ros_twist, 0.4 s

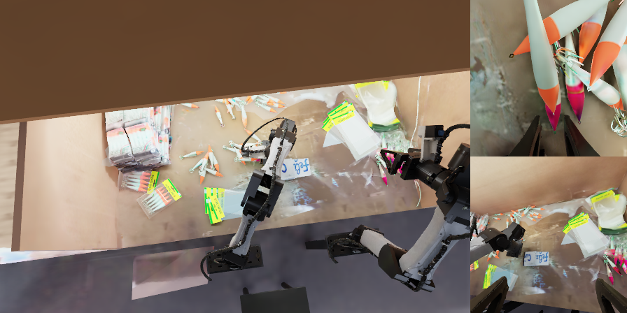R 232 -254 414, 72 20 -66, 1 -96 -28, 93. L 367 71 20, 5 29 -96, 99 -13 1, 26. Camera 37 226 1239, 28 -4 -96, -13 -99 0

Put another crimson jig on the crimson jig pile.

right_twist: {linear: {x: 0.000, y: 0.000, z: 0.000}, angular: {x: 0.00, y: 0.00, z: 0.00}}
right_gripper: {position: 0.093}
left_twist: {linear: {x: 0.002, y: 0.027, z: -0.004}, angular: {x: 0.00, y: 0.00, z: 0.00}}
left_gripper: {position: 0.026}
